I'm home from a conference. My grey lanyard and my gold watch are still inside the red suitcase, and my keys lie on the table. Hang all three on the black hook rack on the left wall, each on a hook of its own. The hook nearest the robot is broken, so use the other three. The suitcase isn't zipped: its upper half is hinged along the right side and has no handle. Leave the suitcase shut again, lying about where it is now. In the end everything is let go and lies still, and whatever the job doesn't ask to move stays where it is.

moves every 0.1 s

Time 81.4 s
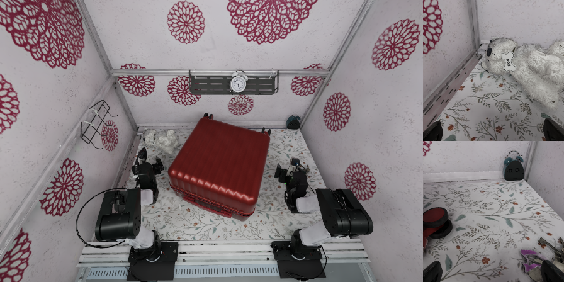C550 R603696377520526595598495481093 L419690380465528589593500537093

R504504505496504507500
R509509511492509514500
R515512518486516523500
R520513521482523529500
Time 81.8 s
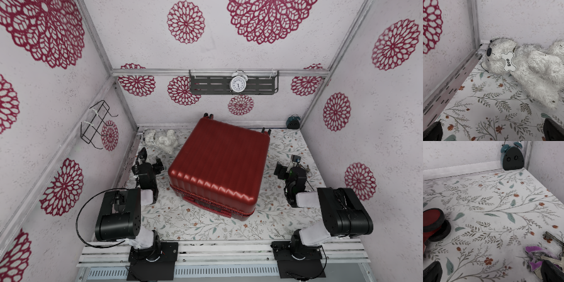C550 R605697382522536591596506474093 L419690380465528589593500537093

R524518514477529532500
R525524505473533533500
R524532495469536532500
R524537488467538531500
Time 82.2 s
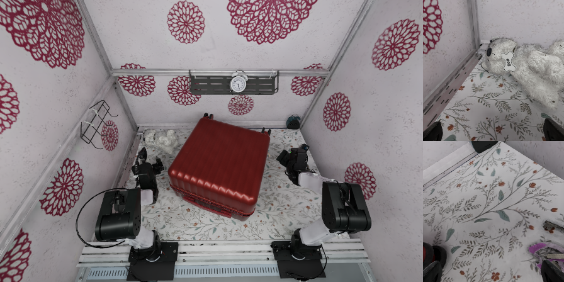C550 R611698390530560574580527446093 L419690380465528589593500537093

R522537481466540528500
R522532477466542525500
R521526474467544520500
R520523471467546517500
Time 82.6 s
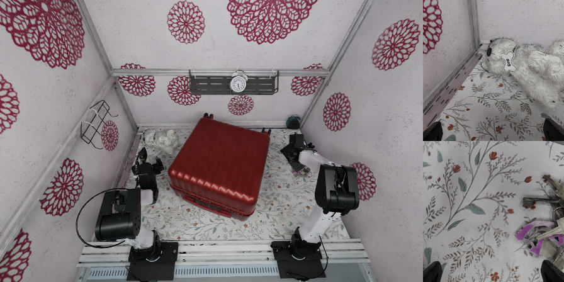C550 R617704392533585542546525415093 L419690380465528589593500537093

R519522466467546513500
R518521462468546509500
R515522461472538505500
R513522461476530502500
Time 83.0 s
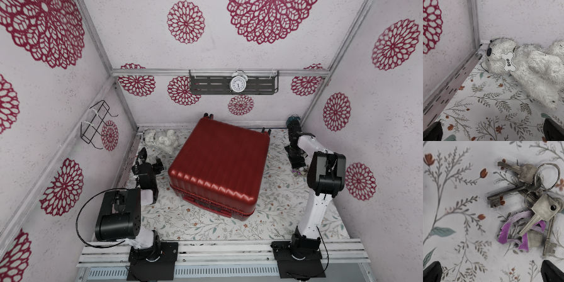C550 R621710390531595509508507401093 L419690380465528589593500537093

R509515466482519499500
R507506474487512498500
R506499482492507497500
R506497487494504497500
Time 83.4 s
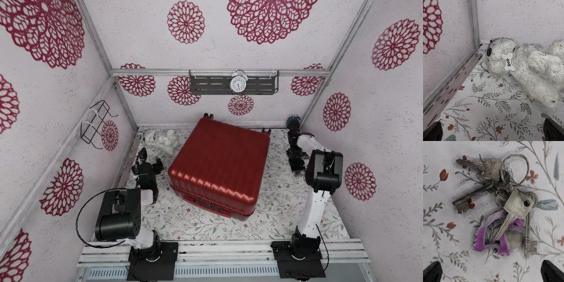C550 R622713386530595497496498400093 L419690380465528589593500537093

R506498489494503497500
R506498489494502497500
R505499491495502497500
R504501492496501498500
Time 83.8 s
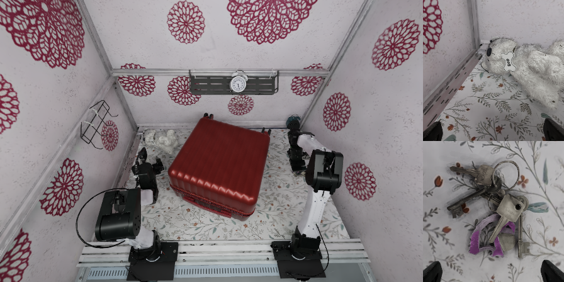C550 R623712384532595494494496400093 L419690380465528589593500537093

R502502495497500499500
R501501498
hold
hold
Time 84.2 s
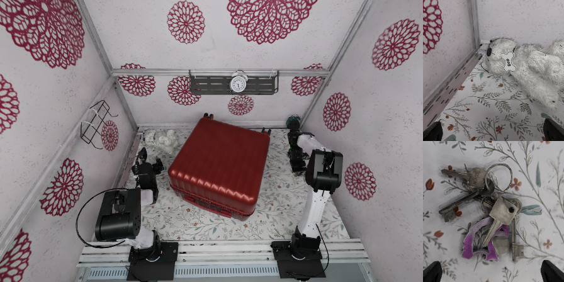C550 R623713382533594491494493400093 L419690380465528589593500537093

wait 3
R500506500
R501511499
R501515498
R501517496
R501514496
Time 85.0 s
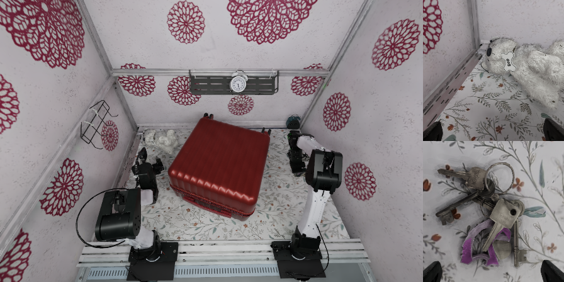C550 R624715382533594492493494400093 L419690380465528589593500537093

R501513498
R501513498
R501514498
R501516497
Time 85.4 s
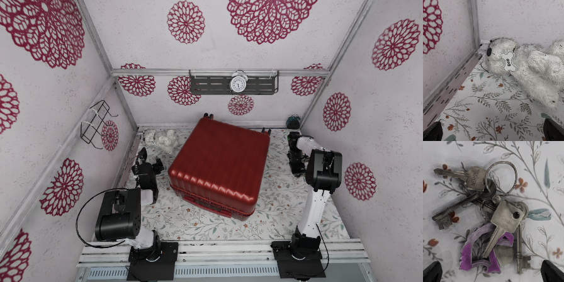C550 R624718382533594492493494400093 L419690380465528589593500537093

R501513497
R500510497
R500507498
R499506497
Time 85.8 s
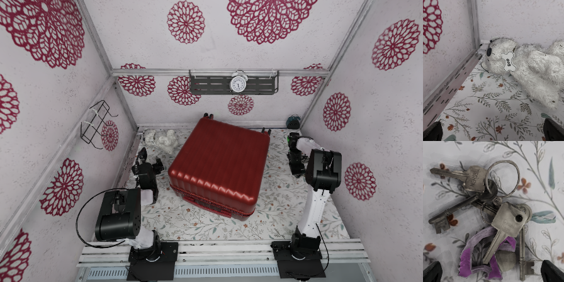C550 R625719383533594492493494400093 L419690380465528589593500537093

R499506497
R499505497
R500503499
hold
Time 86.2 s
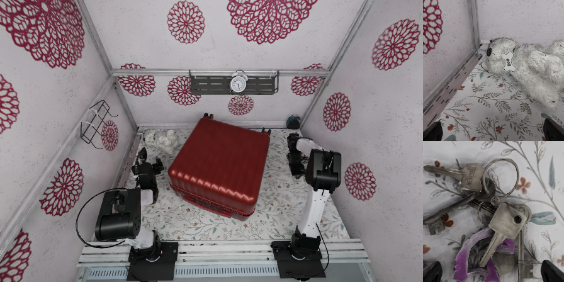C550 R625720382533594492494493400093 L419690380465528589593500537093

hold
hold
R499502499500500500474
R500501499500500500474
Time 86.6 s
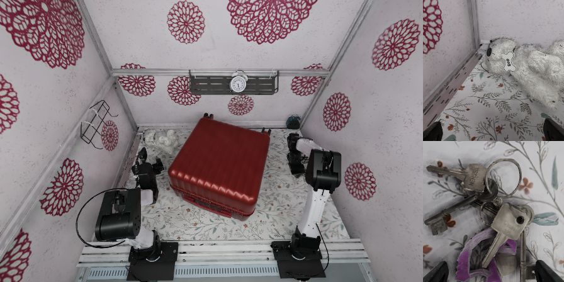C550 R625720382533594493494494400077 L419690380465528589593500537093

R499501498499500500486
R499500497499500501493
R499500497499500501493
R499501497499500501493
R499487497499500501483
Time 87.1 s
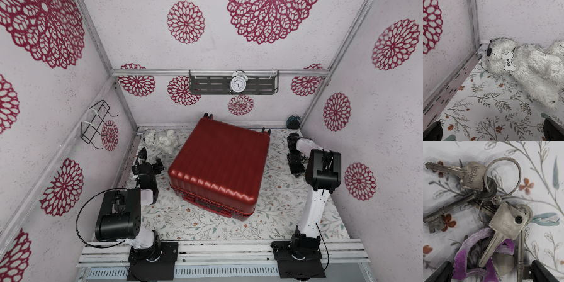C550 R625720382533594493494494400074 L419690380465528589593500537093

R499474497
R499465498
R499458500
R500462505503500500490
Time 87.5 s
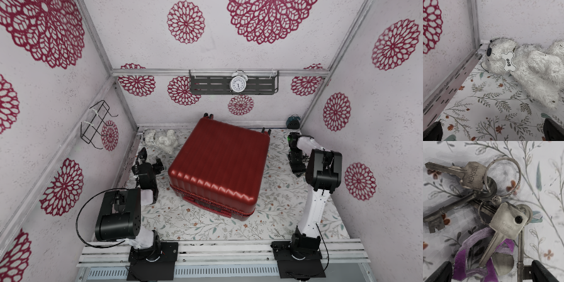C550 R625717380533594488494490401074 L419690380465528589593500537093

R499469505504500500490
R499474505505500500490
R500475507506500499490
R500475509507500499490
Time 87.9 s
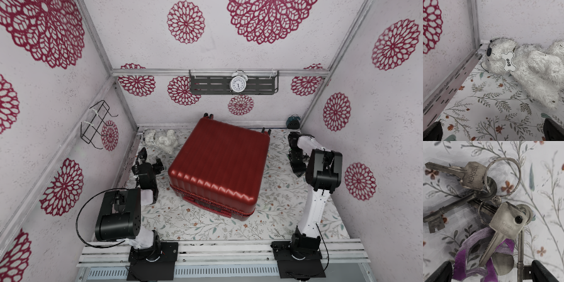C550 R624716379532594486495487401074 L419690380465528589593500537093

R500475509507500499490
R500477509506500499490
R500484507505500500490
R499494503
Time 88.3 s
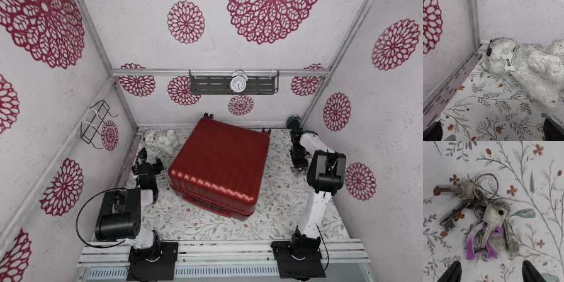C550 R625708382533594493494494400057 L419690380465528589593500537093

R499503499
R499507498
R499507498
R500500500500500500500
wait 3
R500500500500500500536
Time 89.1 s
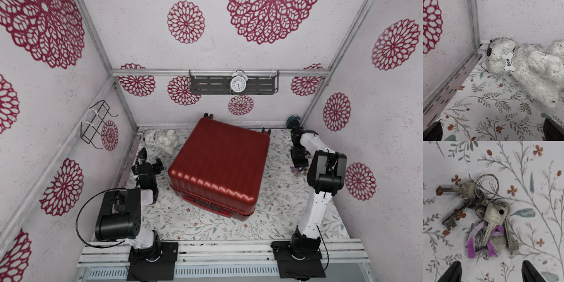C550 R625708382533594493494495400065 L419690380465528589593500537093

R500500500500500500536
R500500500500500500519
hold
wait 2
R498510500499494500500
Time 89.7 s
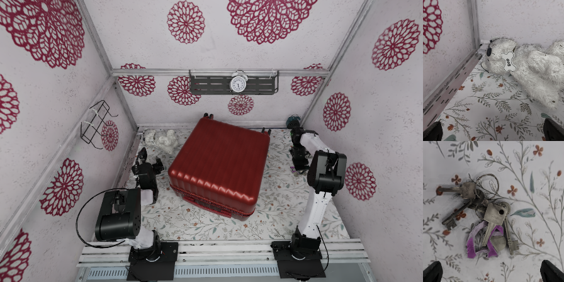C550 R625708382533594493495495400092 L419690380465528589593500537093

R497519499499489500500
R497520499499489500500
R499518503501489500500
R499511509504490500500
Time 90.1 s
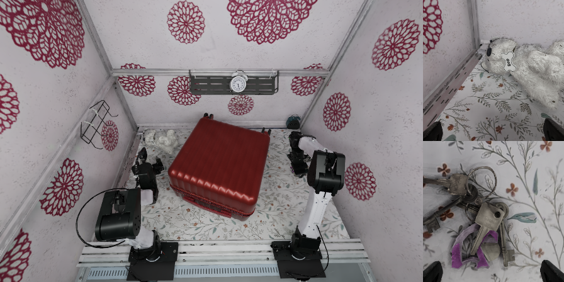C550 R624714380533594491503490401092 L419690380465528589593500537093

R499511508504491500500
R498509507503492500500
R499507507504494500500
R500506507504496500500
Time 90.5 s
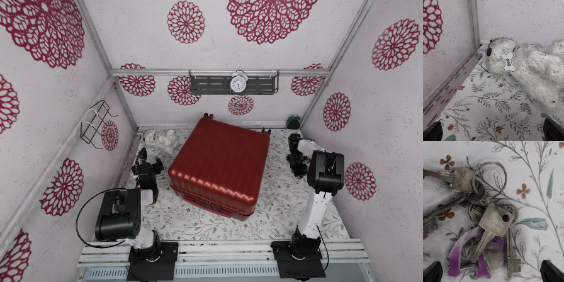C550 R624718380533594494510490401092 L419690380465528589593500537093

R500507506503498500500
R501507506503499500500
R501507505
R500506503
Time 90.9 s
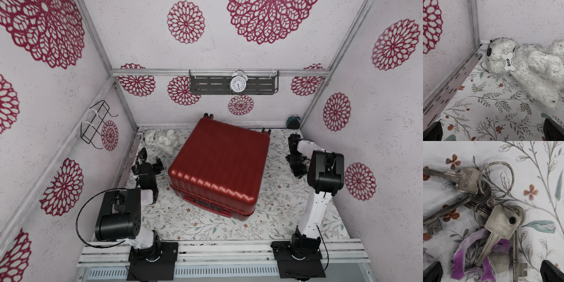C550 R625719381534594497511493401092 L419690380465528589593500537093

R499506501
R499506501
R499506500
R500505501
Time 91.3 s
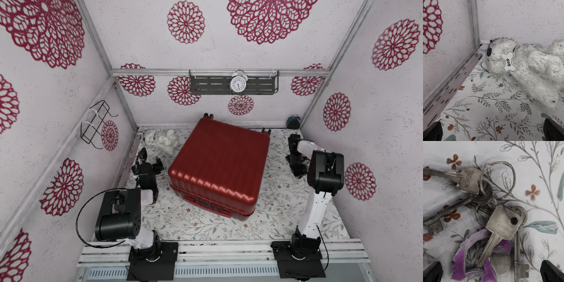C550 R625720381534594497511493401092 L419690380465528589593500537093

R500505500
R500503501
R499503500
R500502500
